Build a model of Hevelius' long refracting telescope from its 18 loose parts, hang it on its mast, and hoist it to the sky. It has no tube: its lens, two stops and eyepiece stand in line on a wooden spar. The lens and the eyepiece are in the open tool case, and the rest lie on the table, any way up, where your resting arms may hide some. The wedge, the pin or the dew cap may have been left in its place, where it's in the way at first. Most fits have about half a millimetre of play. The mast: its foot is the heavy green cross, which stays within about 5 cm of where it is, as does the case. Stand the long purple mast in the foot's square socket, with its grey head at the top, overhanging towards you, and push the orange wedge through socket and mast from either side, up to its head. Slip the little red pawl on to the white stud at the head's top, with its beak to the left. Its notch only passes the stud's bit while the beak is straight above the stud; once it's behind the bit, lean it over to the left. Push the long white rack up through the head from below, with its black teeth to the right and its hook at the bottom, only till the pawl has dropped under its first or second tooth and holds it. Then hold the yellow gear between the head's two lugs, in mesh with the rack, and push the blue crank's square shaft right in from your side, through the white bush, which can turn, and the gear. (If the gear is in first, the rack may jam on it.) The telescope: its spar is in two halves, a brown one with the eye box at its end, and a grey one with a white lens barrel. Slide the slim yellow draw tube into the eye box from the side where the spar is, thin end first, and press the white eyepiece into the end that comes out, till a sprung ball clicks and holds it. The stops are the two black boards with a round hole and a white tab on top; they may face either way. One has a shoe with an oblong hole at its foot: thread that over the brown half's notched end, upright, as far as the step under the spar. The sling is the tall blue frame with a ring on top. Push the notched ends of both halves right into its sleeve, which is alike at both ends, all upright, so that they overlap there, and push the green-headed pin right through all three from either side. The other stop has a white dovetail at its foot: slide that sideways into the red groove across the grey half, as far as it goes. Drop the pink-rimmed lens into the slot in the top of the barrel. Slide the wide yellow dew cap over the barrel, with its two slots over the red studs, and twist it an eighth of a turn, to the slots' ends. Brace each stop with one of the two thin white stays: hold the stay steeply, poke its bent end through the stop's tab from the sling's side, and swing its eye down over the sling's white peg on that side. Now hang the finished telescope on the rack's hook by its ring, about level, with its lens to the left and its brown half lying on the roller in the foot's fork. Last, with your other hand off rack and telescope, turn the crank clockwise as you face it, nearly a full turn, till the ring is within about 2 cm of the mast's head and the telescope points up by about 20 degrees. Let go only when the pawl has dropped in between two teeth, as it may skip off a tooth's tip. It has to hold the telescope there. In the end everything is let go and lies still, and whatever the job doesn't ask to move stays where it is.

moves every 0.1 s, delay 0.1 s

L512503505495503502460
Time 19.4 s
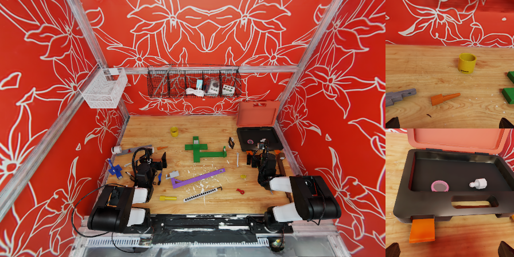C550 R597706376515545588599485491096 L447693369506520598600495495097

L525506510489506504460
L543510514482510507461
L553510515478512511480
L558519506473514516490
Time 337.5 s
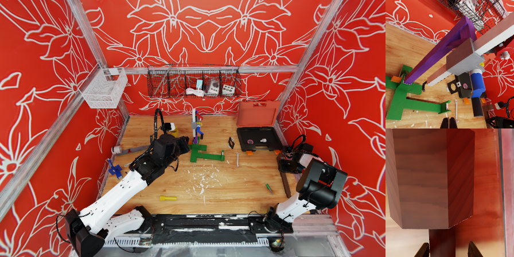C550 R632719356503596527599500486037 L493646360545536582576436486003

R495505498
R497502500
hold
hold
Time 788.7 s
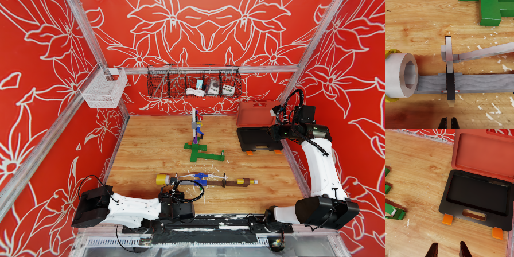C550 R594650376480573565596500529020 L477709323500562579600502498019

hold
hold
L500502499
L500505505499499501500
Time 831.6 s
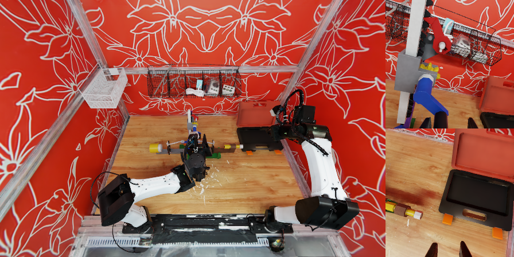C550 R594650376480573565596500529020 L508647364507498600596472492036

hold
hold
hold
hold
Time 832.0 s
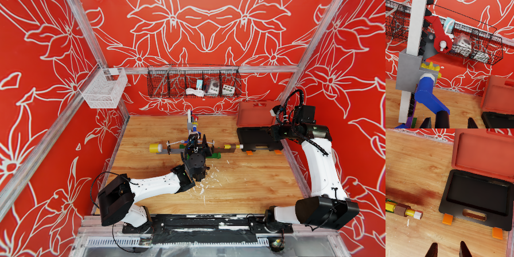C550 R594650376480573565596500529020 L508647364507498600596472493036

L500499501500500495500
L499498501499500489500
L497497501498499483500
L496496501498499478500
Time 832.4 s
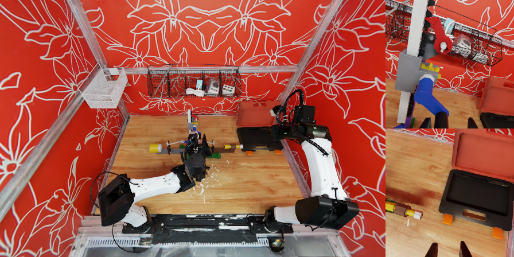C550 R594650376480573565596500529020 L509646364507498600594467493036

L494496501497498476500
L492495501497498474500
L490495501497497473500
L488494501498497473500
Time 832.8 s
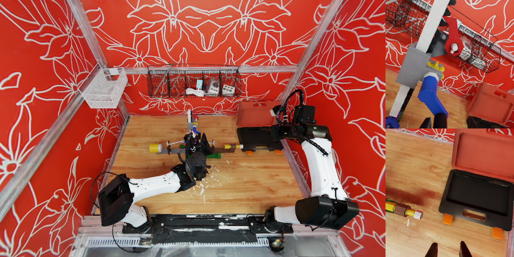C550 R594650376480573565596500529020 L508646365505500600585448495036

L487494501498497473500
L486494501498497472500
L486494501498497475500
L486494501498498477500
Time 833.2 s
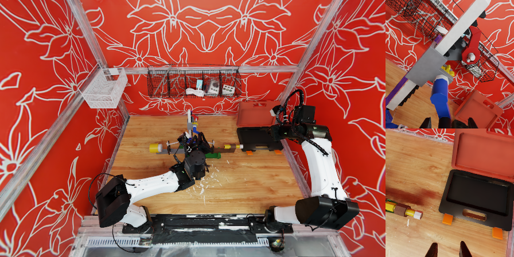C550 R594650376480573565596500529020 L505645365503501600571430499036

L487494501499498483500
L488494501499499488500
L491495500500499493500
L494496500500500495500
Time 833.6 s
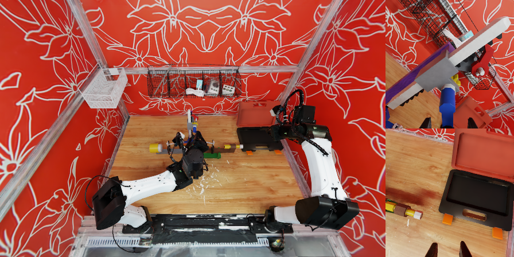C550 R594650376480573565596500529020 L503644365501502600562422501036

L496497500500500496500
L496497500500500497500
L496497500
L496496500
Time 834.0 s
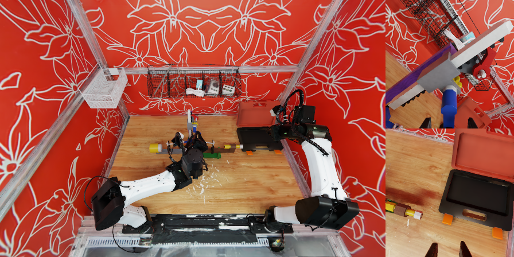C550 R594650376480573565596500529020 L502644365501502600562421501036

L496496500
L498498500
hold
hold
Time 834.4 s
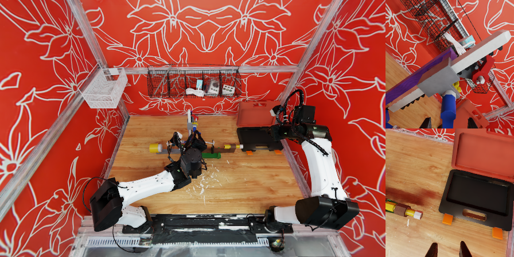C550 R594650376480573565596500529020 L501643365500502600560420501036

hold
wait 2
L500502503501500502492
L499503507502499503492
L499503506502499503500
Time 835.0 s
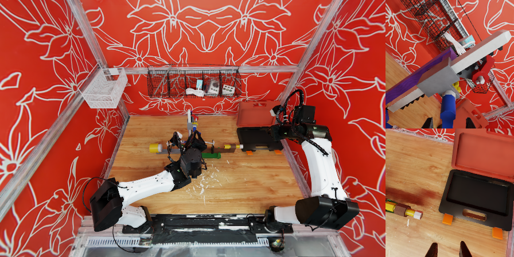C550 R594650376480573565596500529020 L501642366500501600559420501029

L501504507502500503500
L503506508501501503500
L504507509500501503500
L504508510500500503500
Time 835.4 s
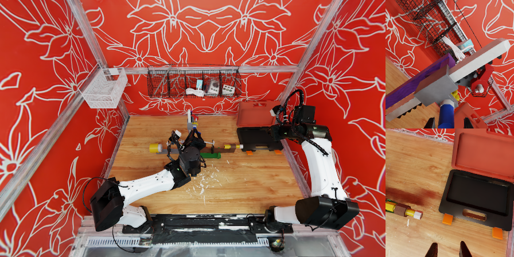C550 R594650376480573565596500529020 L500642368499499600560420500029

L505506509
L505504507
L504501505
L504498503
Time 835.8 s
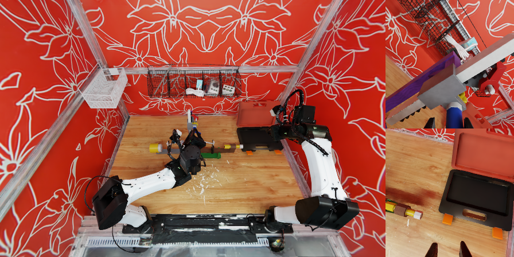C550 R594650376480573565596500529020 L500644370499500600561421501029

L504498502
L503499502
L503500502
L503500502
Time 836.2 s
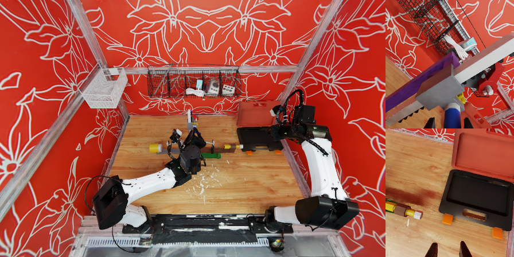C550 R594650376480573565596500529020 L500644370500500600561421500029

L502500501
hold
hold
hold
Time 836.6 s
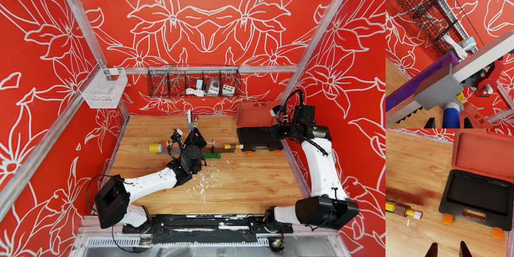C550 R594650376480573565596500529020 L501643370500499600561421500029

hold
L500500500500500500494
L500500500500500500494
L500500500500500500487
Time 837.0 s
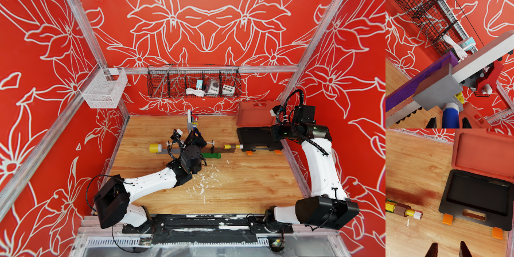C550 R594650376480573565596500529020 L501643370500499600561421500023

L500500500500500500487
L500500500500500500489
L500501500499500500491
L500501500499500500494
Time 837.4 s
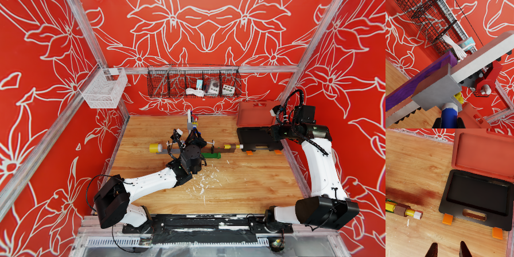C550 R594650376480573565596500529020 L501643370500499600561421499016

L500501500499500500494
L500501500499500500504
hold
hold
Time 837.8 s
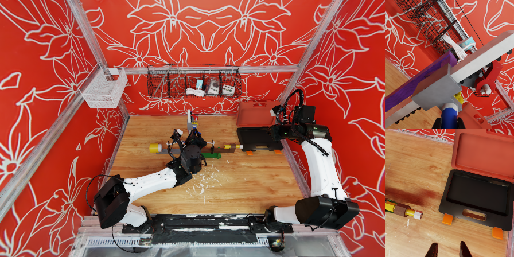C550 R594650376480573565596500529020 L501643370500499600562421500016

hold
hold
L499501500500500506500
L499501500500500512500
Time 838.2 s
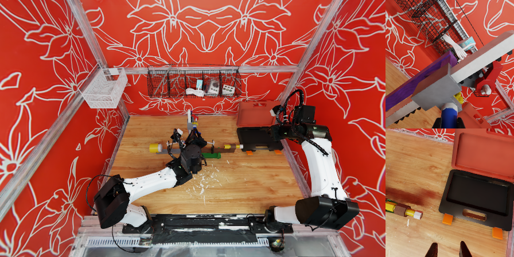C550 R594650376480573565596500529020 L501643370500500600561421500016

L499501500500500517500
L499501500500499520500
L499501500500499521500
L499501500500499522500
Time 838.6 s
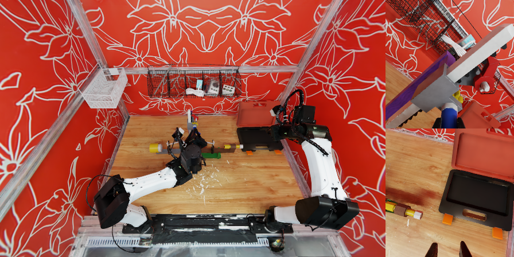C550 R594650376480573565596500529020 L501643370500500600572431500016

L499501500501499522500
L499501500501499522500
L499501500501499517500
L499501500500499511500
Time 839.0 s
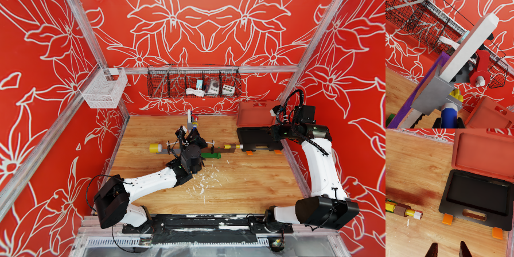C550 R594650376480573565596500529020 L501643370500500600583445500016

L499501500500499507500
L499501500500500505500
L499501500500500504500
L499501500500500504500
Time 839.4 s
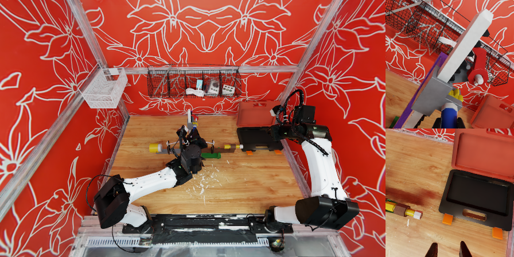C550 R594650376480573565596500529020 L501643370500500600585448500016

hold
hold
hold
hold
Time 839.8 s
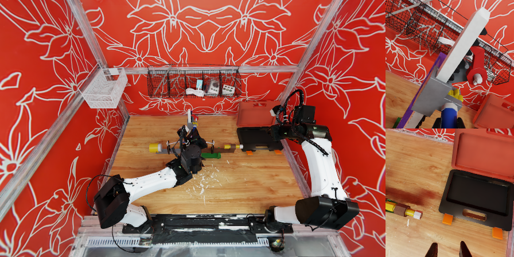C550 R594650376480573565596500529020 L501643370500500600587450500016

hold
hold
L499501500500499504500
L499501501500499509500
L499501501500499513500
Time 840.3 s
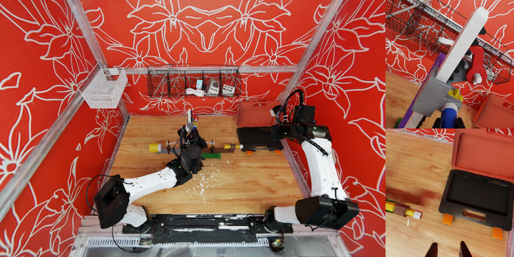C550 R594650376480573565596500529020 L501643370500500600588453500016

L499501501500499516500
L499501500500499517500
L499501500500499518500
L499501501500499518500
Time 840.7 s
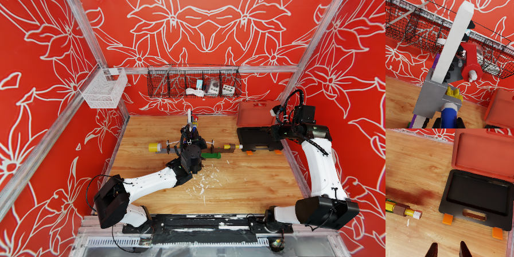C550 R594650376480573565596500529020 L501643370500500600594467500016

L499501501500499518500
L499501501500499513500
L499501501500499508500
L499501500500499504500
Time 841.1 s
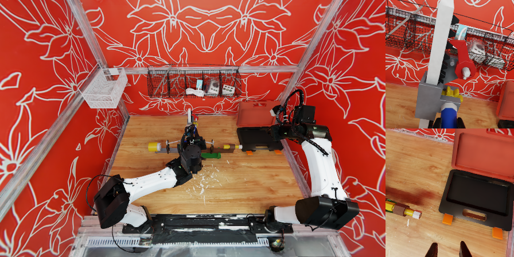C550 R594650376480573565596500529020 L501643370500500600598480500016

hold
hold
hold
hold
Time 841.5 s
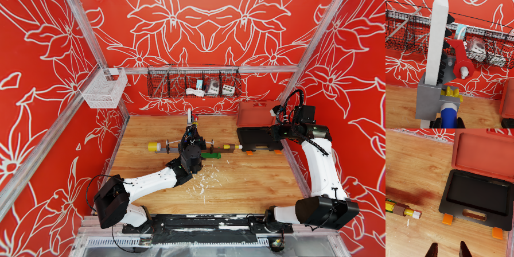C550 R594650376480573565596500529020 L501643370500500600598483500016

hold
L499501500499499508500
L498500501499499517500
L498500501499499524500
L498500500499499528500
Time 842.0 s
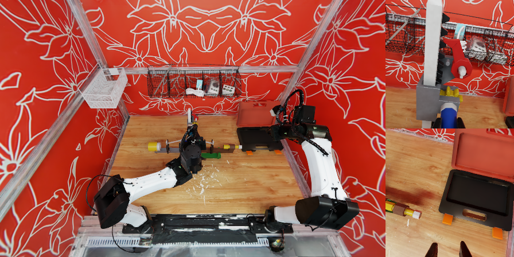C550 R594650376480573565596500529020 L501643370500500600600493500016

L499500500499499529500
L499500500499499530500
L499501500499499530500
L499500500499499530500
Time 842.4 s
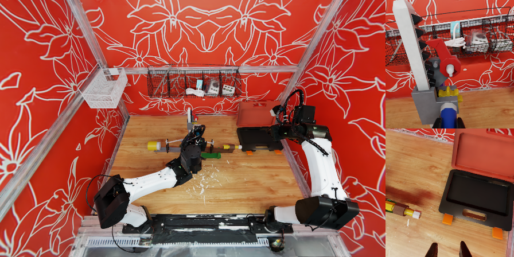C550 R594650376480573565596500529020 L501643370500500600598520500016

L499500500499499530500
L499500500500499530500
L499500500500499530500
L499500500500499530500
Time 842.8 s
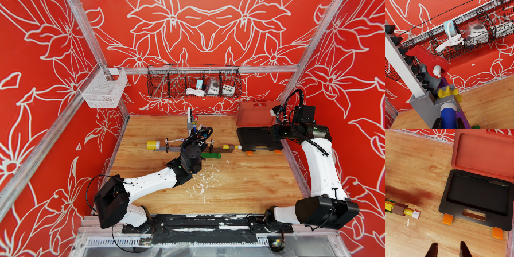C550 R594650376480573565596500529020 L501643370499500600588547501016

L499500500500499530500
L499500500500499529500
L499500500500499529500
L499500500500499529500
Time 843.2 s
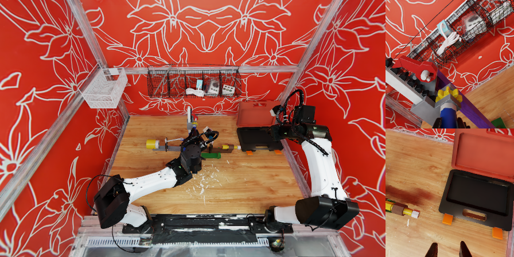C550 R594650376480573565596500529020 L501643371499500600572570501016

L499500500500499529500
L499500500501499529500
L499500500501500528500
L500500500501500528500
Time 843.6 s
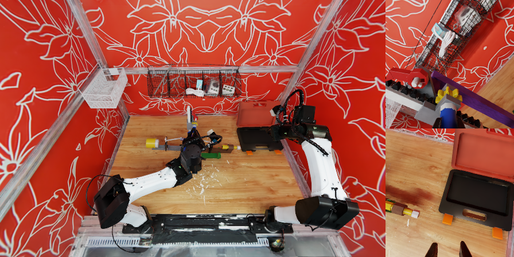C550 R594650376480573565596500529020 L501643370499500600548587501016

L500500500501500527500
L499500500501499528500
L499500500501499527500
L499500500501500527500
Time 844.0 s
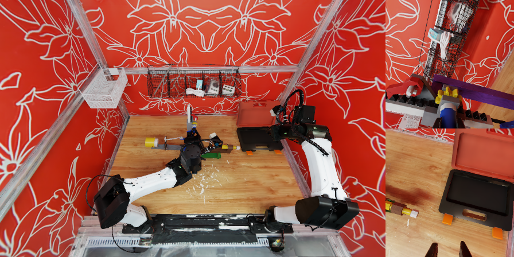C550 R594650376480573565596500529020 L501643371499499600522598501016

L499500500501500527500
L499500500501500527500
L499500500501499528500
L499500500501499528500
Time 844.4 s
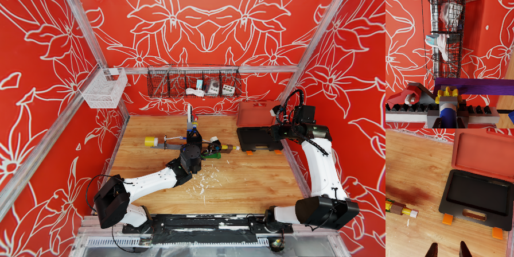C550 R594650376480573565596500529020 L502643371500499600495600501016

L499500500501499527500
L499500500501500527500
L499500500501500527500
L499500500498500525500
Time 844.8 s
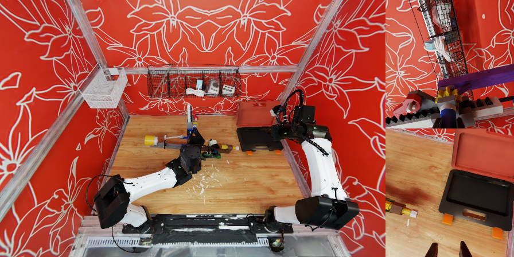C550 R594650376480573565596500529020 L502643371500499600467594501016

L498500500498500517500
L498500500498500510500
L498500500498500506500
L499500500499500504500
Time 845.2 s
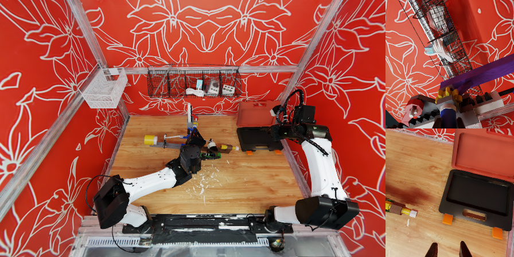C550 R594650376480573565596500529020 L502643371501499600456590501016

L499500500499500503500
hold
hold
hold
